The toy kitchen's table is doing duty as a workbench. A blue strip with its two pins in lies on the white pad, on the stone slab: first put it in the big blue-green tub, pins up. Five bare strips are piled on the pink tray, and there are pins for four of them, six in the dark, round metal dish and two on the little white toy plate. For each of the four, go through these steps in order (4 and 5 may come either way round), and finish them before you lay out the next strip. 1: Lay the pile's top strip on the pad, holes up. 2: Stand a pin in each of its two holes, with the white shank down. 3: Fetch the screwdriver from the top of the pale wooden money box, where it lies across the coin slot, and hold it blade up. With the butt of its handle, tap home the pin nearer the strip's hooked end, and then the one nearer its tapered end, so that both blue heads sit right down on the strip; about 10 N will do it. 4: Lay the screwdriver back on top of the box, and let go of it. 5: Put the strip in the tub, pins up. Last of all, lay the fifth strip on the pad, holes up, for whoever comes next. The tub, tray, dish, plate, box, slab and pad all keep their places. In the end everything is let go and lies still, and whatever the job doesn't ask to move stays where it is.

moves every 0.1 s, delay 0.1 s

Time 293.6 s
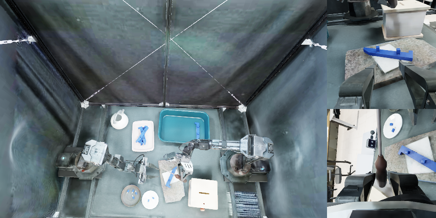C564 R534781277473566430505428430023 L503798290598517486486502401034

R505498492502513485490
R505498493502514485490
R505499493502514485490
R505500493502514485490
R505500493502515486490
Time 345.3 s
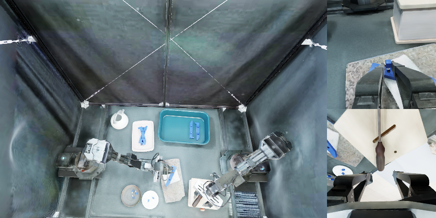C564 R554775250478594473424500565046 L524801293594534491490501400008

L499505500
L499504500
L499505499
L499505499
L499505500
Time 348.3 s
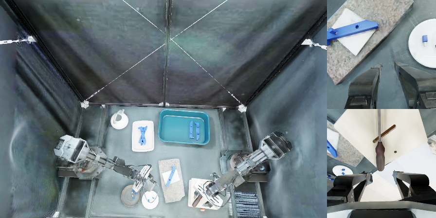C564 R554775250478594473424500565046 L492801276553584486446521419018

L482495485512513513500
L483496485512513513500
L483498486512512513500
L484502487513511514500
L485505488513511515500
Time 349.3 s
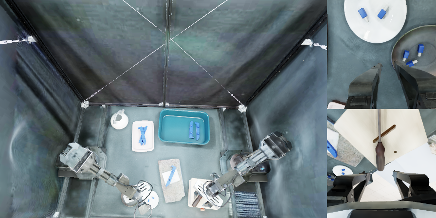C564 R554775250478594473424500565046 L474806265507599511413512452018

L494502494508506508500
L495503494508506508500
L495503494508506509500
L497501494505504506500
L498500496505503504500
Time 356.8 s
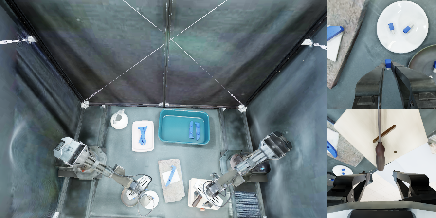C564 R554775250478594473424500565046 L486800268541591489430523433008

L526491507485488484500
L527492508485488484500
L528493508485488484500
L528494508485488484500
L529498509486488485500
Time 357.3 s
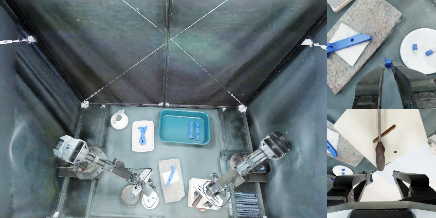C564 R554775250478594473424500565046 L497797272563575480449521417008

L529501510486488485500
L529501510486488485500
L528502510485489485500
L527502510486490486500
L523502509489492487500
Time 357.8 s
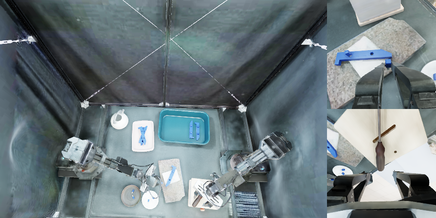C564 R554775250478594473424500565046 L509798277581554479469511406008

L519502507492494489500
L512501504494496493500
L510500504495496494500
L511500503495497494500
L511499503495497494500
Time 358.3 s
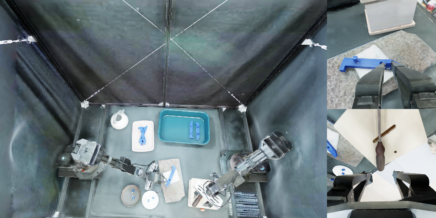C564 R554775250478594473424500565046 L514799279588543481476506403008

L512498504495497494500
L513496503496497494500
L513497502496497494500
L512496502496497494500
L509495502497498495500
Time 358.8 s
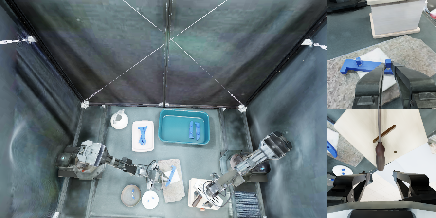C564 R554775250478594473424500565046 L517800281591537482480503402008

L507495501498499497500
L506496500
L506495500
L505496499
L504496500
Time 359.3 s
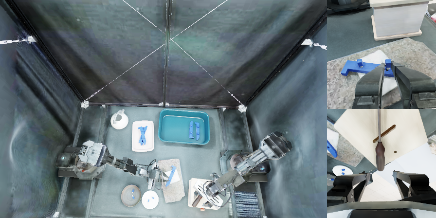C564 R554775250478594473424500565046 L518800281592535483481502402008

L503497500
L502498500
L502499500
hold
hold
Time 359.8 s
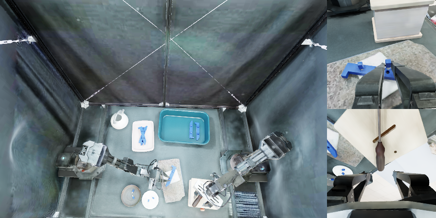C564 R554775250478594473424500565046 L519799281592534483481502402008

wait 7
L499502500
L499505500
L500508501
L500506501
L499503501
hold
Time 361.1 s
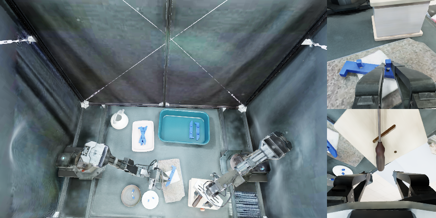C564 R554775250478594473424500565046 L519801281592534483481502402008

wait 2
L500503501
L500504502
L500504502
L500504501
L500504501
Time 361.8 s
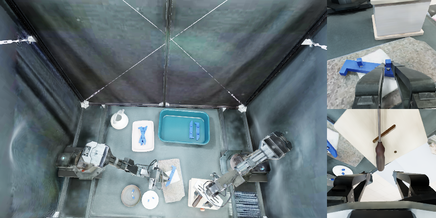C564 R554775250478594473424500565046 L519803281592534483481502402008

L500504501
L500504500
L500505500
L500503500
hold
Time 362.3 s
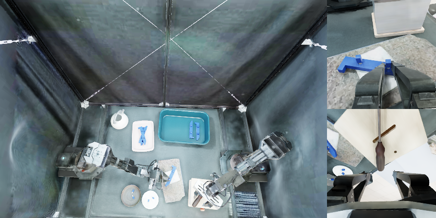C564 R554775250478594473424500565046 L519804281592534483481502402008

hold
hold
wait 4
L500500500500500500514
L500500500500500500511
L500500500500500500506
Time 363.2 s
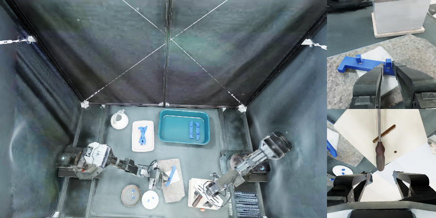C564 R554775250478594473424500565046 L519804281592534483481502402018

hold
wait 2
R500504500 L496496501
R499507500 L491492502
R500511501 L487488503
R501514501 L486485503
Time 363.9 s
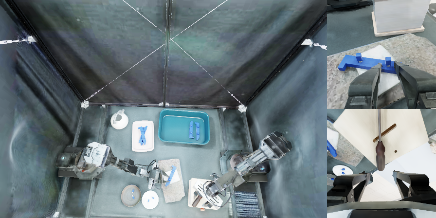C564 R554776249477593473424500565046 L517803282592534483481502402018

R501512501 L489487502
R501511502 L488491504500499498516
R502511501 L487493506499499496516
R501511501 L486494507499499495509
R501511501 L487494507499499495500
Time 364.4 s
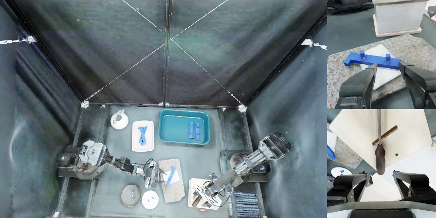C564 R554780249477593473424500566046 L512801283594531483482501402033

R502511501 L488494507499499495500
R502510502 L489495506500499496500
R501509502 L490496505500499497500
R502508501 L490497504500499497500
R501508501 L491498505
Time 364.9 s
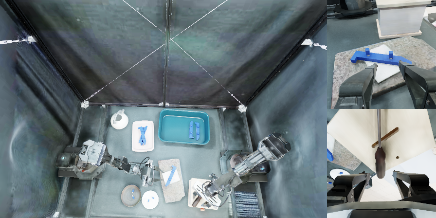C564 R554782249477593473424500565046 L509799286596525484483501401034

R502508502 L491499505500500498500
R502507501 L491500505500499498500
R502507501 L491501504
R501507502 L491501503500500499500
R502507501 L491503503
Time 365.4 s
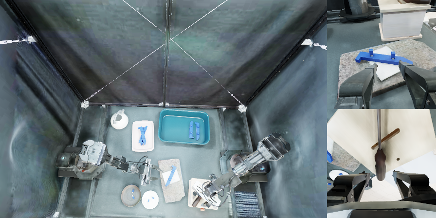C564 R554784249477593473424500565046 L507797287597521485484501401034

R502507501 L491503503500500499500
R501507502 L491503503
R501507501 L491504503500499500500
R501507501 L491505504500499500500
R502507502 L491504504
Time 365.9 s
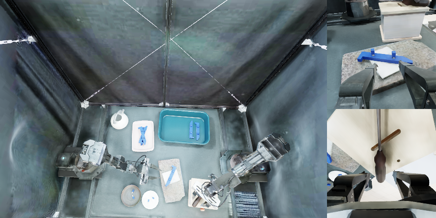C564 R554785249477593473424500565046 L505797288597517485485501401034

R502506502 L491504504500500499500
R502506502 L491504504
R501506501 L492504502
R501505501 L494505501
R502505502 L495505501
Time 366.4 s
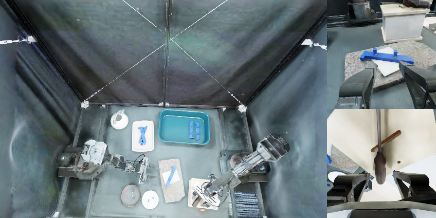C564 R554786249477593473424500565046 L504797289598515486486502401034

R502504502 L495505501
R502503502 L495505501
R501502501 L496503500
L498502500
hold
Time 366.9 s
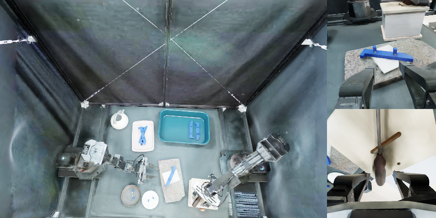C564 R554787250477594473424500565046 L503798289598516486485502401034

hold
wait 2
R500500500500501500460
R500500500500501500460
R500500500500500501469
R500500500500500500478
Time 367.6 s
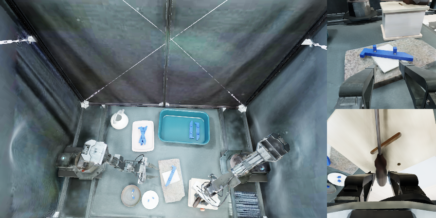C564 R554787250477594473424500565023 L502798289598517486485502401034

R500500500500500500478
R500500500500500500478
R500493500
R500485500
R500478500
R497472498
R493477501499492504490
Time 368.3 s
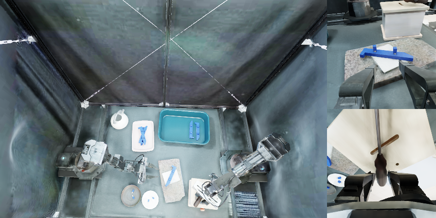C564 R556784250479595475424501565023 L502798289598517486485502401034

R490485505500484505490
R487490510500480506490
R486492510500480506490
R487494509500480506490
R487494509500479506490
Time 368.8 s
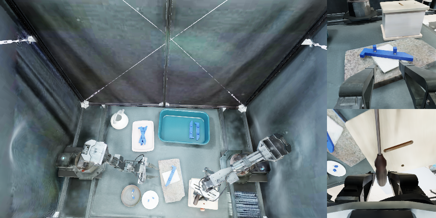C564 R553782254482594471408494538023 L502798289598517486485502401034

R487494509499479506490
R486494510499480507490
R486494510498480508490
R486494509498479508490
R486494509498480509490
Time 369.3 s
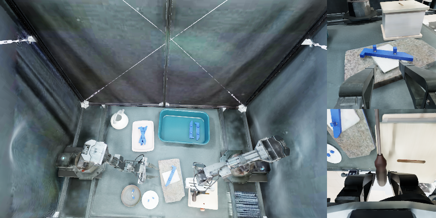C564 R550782259485592464401486504023 L502798289598517486485502401034

R487494509498480510490
R486494509497481511490
R486493509497481511490
R486493510497481511490
R486493510497481512490
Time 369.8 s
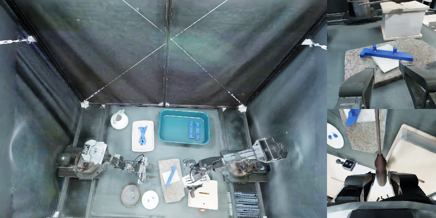C564 R547783263486589457408472472023 L502798289598517486485502401034

R485493510497481513490
R485492510497482514490
R486492510497482515490
R486492510496483515490
R485492510496483515490
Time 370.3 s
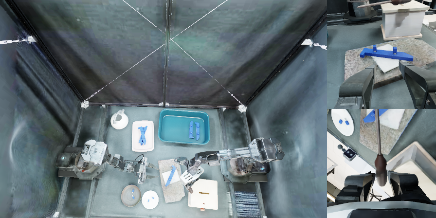C564 R543783268485585449428455448023 L502798289598517486485502401034

R485492510497483516490
R485492509497484517490
R486492509497484518490
R485492510497485518490
R486492510497485518490
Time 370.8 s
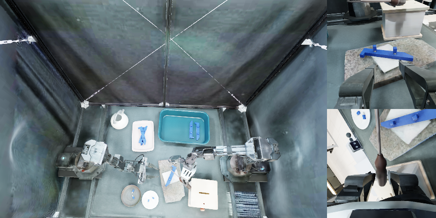C564 R540783272482578441457440433023 L502798289598517486485502401034

R485492511497485519490
R485492511498485519490
R485493510498486520490
R485493510498487520490
R486494510498487521490
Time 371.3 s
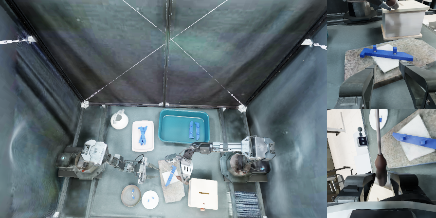C564 R536784276477571434492431428023 L502798289598517486485502401034

R486495511498487520490
R487495510499488521490
R487494509499488521490
R488495508499489522490
R488496509499489521490
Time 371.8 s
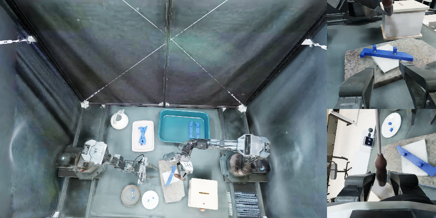C564 R532785280472563428528433431023 L502798289598517486485502401034

R489497509499490521490
R490497509499490521490
R490498509500491522490
R491498509500492522490
R494497506499495515490
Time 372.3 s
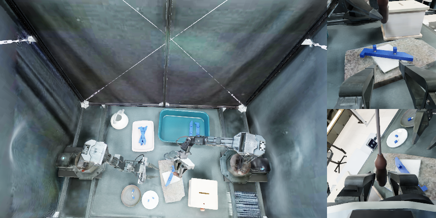C564 R528787284467554423559449438023 L502798289598517486485502401034

R494497506499496513490
R494497505500495514490
R494497505500496514490
R495497506500497513490
R495497506500497513490
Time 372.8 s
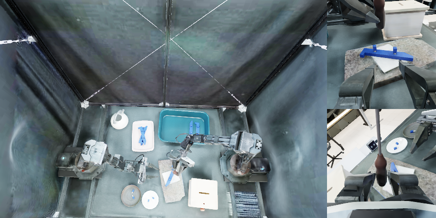C564 R526788286463549421573462443023 L502798289598517486485502401034

R495497506500497513490
R495497505500498512490
R495497504500498511490
R495497504500498510490
R495496504500498510490
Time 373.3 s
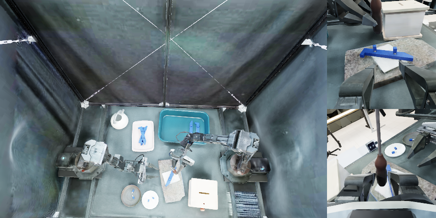C564 R525789288460545420581476447023 L502798289598517486485502401034

R495495505500499511490
R495496505500499510490
R496496505500499510490
R496497504501499510490
R496497505501499510490
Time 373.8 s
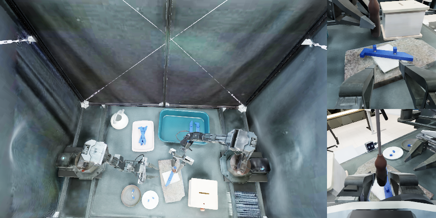C564 R523790289458541419586489450023 L502798289598517486485502401034

R496497505501499510490
R496496505500499510490
R497495503499500507490
R498495502499501503490
R498494501
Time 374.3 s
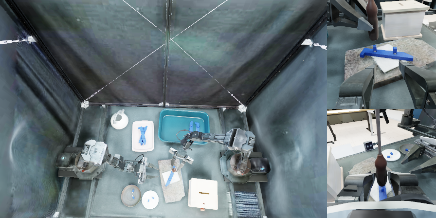C564 R522791290456538419587499452023 L502798289598517486485502401034

R498494502
R498494502
R499494501
R499495501
R500496500
R500497500
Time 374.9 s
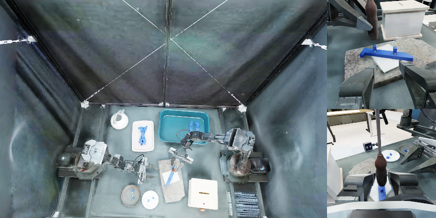C564 R522790290455537419587498451023 L502798289598517486485502401034

R500497500
hold
hold
hold
hold
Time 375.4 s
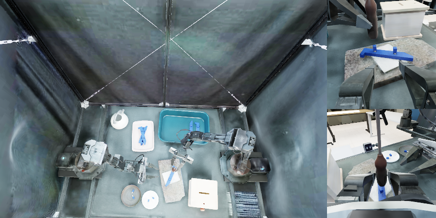C564 R522789290455537419587499451023 L502798289598517486485502401034

hold
R500502500
R500504500
R501506500
R501507500
R501508501
R500510500
R500511501
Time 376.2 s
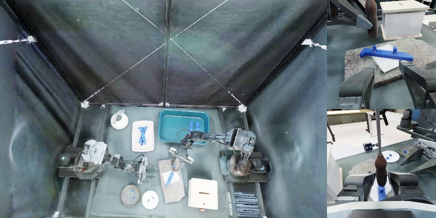C564 R522790291454537419587501451023 L502798289598517486485502401034

R501509500
R501507500
R500507500
R500507500
R500507500
R500505500
